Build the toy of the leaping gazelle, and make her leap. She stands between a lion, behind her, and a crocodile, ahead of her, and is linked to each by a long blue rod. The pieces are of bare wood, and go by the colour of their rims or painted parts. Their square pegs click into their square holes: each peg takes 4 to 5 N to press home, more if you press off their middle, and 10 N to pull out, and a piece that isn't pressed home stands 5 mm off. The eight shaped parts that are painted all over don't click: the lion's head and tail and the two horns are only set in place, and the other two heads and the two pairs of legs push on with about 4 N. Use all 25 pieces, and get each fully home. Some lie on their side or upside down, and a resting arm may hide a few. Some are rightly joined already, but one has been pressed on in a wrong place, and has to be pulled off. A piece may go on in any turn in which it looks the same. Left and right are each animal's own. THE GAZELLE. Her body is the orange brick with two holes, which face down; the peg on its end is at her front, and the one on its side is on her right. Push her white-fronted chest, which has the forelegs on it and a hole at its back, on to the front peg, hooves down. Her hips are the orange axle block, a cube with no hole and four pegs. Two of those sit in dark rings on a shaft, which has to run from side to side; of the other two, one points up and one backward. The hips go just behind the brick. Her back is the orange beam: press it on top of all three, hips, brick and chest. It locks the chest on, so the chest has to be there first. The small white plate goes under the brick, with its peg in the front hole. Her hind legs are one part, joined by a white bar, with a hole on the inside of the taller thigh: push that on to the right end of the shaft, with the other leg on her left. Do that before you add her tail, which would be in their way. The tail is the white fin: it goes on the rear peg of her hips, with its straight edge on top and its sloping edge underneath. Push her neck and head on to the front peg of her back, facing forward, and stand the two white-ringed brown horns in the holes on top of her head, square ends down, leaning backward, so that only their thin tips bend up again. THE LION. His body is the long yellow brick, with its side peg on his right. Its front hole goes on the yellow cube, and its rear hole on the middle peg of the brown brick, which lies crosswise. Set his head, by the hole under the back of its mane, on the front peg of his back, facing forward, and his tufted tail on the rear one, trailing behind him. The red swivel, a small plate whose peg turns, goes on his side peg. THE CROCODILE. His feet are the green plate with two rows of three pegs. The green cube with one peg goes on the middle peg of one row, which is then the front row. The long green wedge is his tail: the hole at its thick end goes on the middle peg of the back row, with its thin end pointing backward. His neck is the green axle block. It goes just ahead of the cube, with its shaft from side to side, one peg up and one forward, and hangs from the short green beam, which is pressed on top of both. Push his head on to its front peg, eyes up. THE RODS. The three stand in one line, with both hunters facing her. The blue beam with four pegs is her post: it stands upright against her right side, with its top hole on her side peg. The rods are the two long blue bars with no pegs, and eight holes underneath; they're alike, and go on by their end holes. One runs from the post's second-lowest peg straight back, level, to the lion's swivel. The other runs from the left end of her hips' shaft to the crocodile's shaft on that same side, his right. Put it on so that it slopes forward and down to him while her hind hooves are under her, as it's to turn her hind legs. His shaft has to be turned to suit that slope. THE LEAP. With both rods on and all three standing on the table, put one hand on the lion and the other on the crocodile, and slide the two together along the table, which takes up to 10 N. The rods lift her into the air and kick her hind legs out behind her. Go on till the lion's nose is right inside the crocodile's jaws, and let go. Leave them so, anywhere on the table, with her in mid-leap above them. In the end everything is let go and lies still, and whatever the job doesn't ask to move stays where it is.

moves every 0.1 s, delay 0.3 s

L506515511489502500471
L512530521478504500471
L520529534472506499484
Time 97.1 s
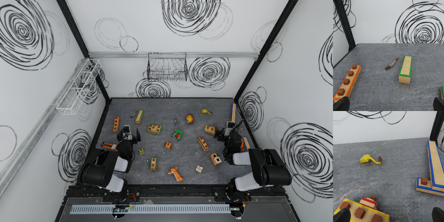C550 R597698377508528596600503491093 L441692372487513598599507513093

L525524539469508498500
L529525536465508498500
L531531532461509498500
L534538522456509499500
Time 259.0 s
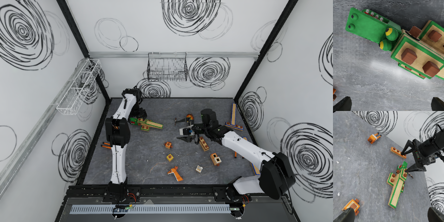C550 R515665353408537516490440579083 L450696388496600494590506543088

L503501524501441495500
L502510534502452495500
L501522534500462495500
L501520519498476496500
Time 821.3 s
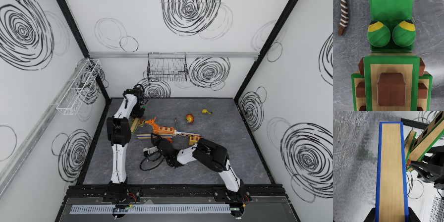C550 R478703366444522580469405505031 L450699397494600504595507470032

R500503498 L500507503508565493490
R501503499 L501517495507564492490
R501503499 L501524489506563490490
R501503499 L502527484506557489490
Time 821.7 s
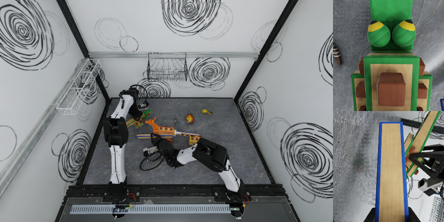C550 R478703366444522580469405505031 L447700396502600507555504417032

R501503499 L502526482506551488490
R501503499 L502518482506536489490
R501503499 L503511483506524490490
R500503499 L503504486505513492490
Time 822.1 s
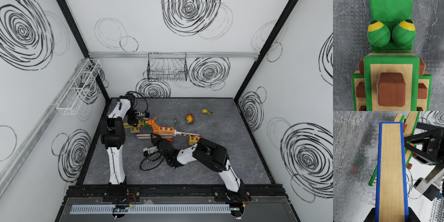C550 R478702366444522580469405505031 L445709388510599499504499400032

R500503499 L503502486503506493490
R500502499 L504501493503503493490
R500502500 L504502497502501493490
R501502500 L504502501502500493490
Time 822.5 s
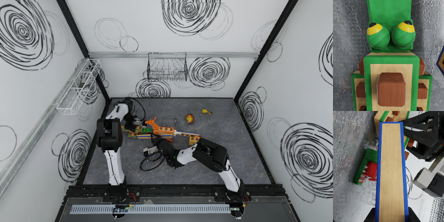C550 R478703366444522580469405504031 L444711381513599498485500401032

L505502501502500493490
L505502501502500493490
R500502500 L505502501502500493490
L505502501502500493490
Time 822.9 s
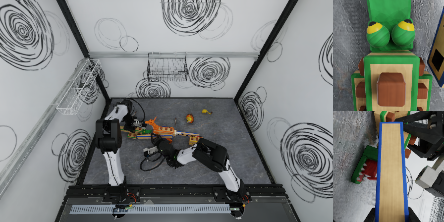C550 R478703366443522580469405504031 L444711380514599499484501401032

L505502500501500493490
L505502500501499493490
L505502500501499493490
L505502500501499493490
L505502500501499493490
L505502500501499493490
L504502500501500494490
L504501501501500496490
L504500501
L503499501
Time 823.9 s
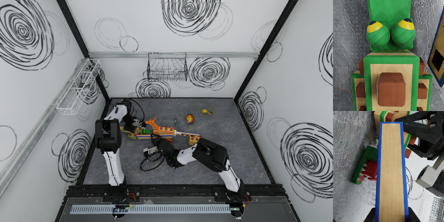C550 R478703366444522580469405504031 L444712380517598499485501401032

L503500501
L503500500
L503499500
L503499500
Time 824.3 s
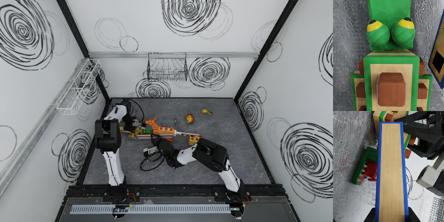C550 R478703366444522580469405504031 L445712380519598499485502401032

L503499500
L503499500
L503500500
L502499500
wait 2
L504498502502501499490
L506496504503501499490
L506496504503501500490
L504498503
L503500502
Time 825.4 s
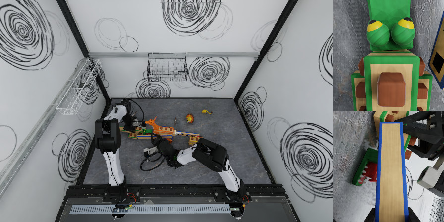C550 R478703366444522579468405504031 L445712380519598500485503401032

L504500498
L505500495499500499490
L506499492498500499490
L506498492497500499490
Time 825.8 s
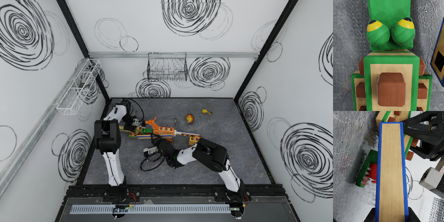C550 R478703366444522579468405504031 L445711381519598502485505401032

L506498493
L506499494
L505500495
L505499496
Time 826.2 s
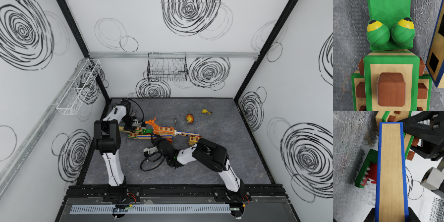C550 R478703366444522579468405504031 L445711380520598501485504401032

L505499496
L505500496
L504500496
L504500496
L504499496
L505499496
L505500496
L505500496
L505499496
L505499496
L504500496
L504500496
L504500496
L505500496
L504500496
L504499497
L503500497
L503500497
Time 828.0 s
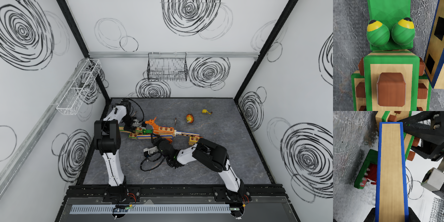C550 R478703366444522580468405504031 L446711379520598501485504401032

L503500497
L503500498
L503500498
L503500498
L502500498499500500490
L502500497
L501501496
L501501495498501500490
L500501495
L500500496
L499500495
L499500494498501500490
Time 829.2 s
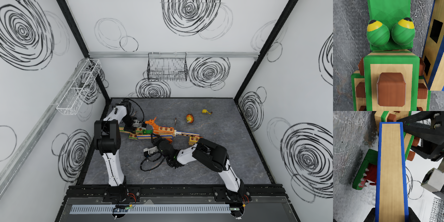C550 R478703366444522580468405504031 L446711378520598500484503401032

L499501493
L499501494
L498501494
L497502494500500501490
L496504494501499502490
